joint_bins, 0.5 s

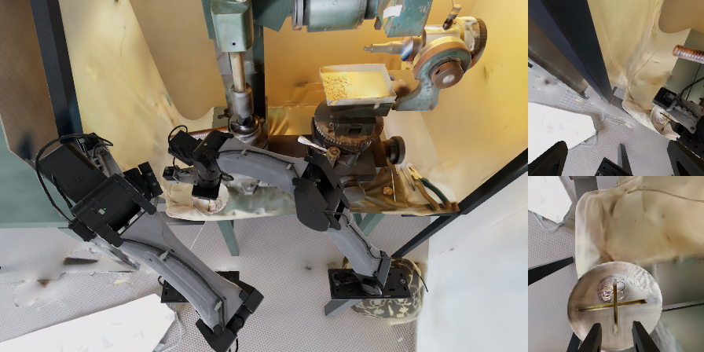R joints 61 129 121 -64 0 -23, 244 217 107, 13 25 -96, 99 -12 10, 29. L joints 52 47 82 -83 16 17, 137 335 319, 60 33 -73, 48 -88 0, 92. Camera -155 38 823, 53 1 -85, -1 -100 -2

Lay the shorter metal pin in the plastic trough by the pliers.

128 130 128 129 128 128 77 125 127 127 129 126 125 255
